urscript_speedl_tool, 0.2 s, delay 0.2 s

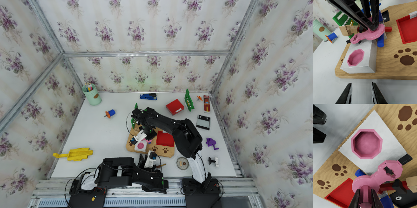R -49 800 388, 0 100 -1, -60 1 80, 15. L -77 837 282, -24 31 92, 87 48 6, 29. Camera 887, 0 77 64, 100 0 0

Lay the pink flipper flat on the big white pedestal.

speedl(in_tool([0.002, 0.002, 0.004, 0.01, 0.00, 0.01]), a=5) # right
rq_move(255) # right
speedl(in_tool([0.000, 0.000, 0.000, 0.00, 0.00, 0.00]), a=5) # left
rq_move(168) # left
